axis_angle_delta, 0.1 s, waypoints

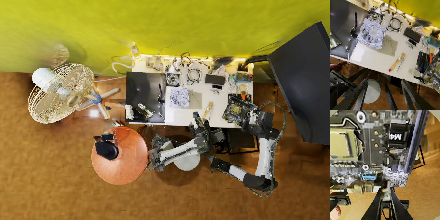R 298 -177 786, 10 9 -99, 2 -100 -9, 18. L 211 122 863, 51 22 -83, 61 -77 17, 69. Camera 124 300 1834, 8 3 -100, 37 -93 1

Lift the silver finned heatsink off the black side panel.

right position: -1.6 -10.6 -2.1; rotation: 0.46 -0.13 -0.88 26.8; gripper: 0.0
left position: -2.1 4.8 -4.3; rotation: -0.38 0.87 -0.31 21.6; gripper: 7.0
